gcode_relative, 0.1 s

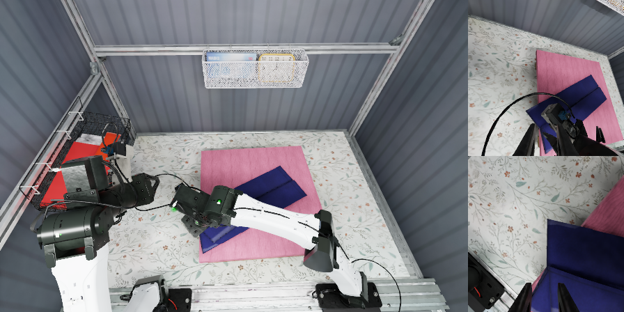R 195 182 187, 29 34 -89, 68 -73 -5, 27. L 215 273 383, 75 -28 -60, -3 -92 39, 22. Camera -111 73 882, 63 -2 -78, -3 -100 0

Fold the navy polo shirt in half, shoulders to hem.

T1 G91 G1 X0.2 Y0.5 Z-6.1 A-0.7 B0.3 C0.0 S27.4
T2 G91 G1 X0.2 Y-0.1 Z0.4 A0.2 B-0.2 C0.0 S22.7
